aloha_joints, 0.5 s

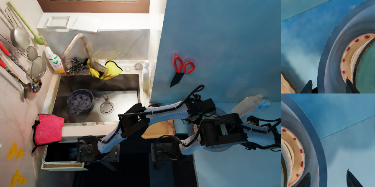R joints -90 99 73 -60 -20 -65, 59 -525 305, 36 -7 -93, -40 -91 -8, 49. L joints -74 129 117 -57 -8 -47, 167 -298 315, 24 -30 -92, -45 -88 17, 46. Camera -159 4 1134, 51 -3 -86, -2 -100 3
[-1.290, 2.259, 2.038, -0.992, -0.139, -0.825, 0.50, -1.572, 1.735, 1.276, -1.043, -0.356, -1.129, 0.53]

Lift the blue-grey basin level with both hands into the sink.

[-1.279, 2.282, 1.987, -0.946, -0.131, -0.817, 0.50, -1.537, 1.753, 1.234, -0.983, -0.353, -1.092, 0.53]
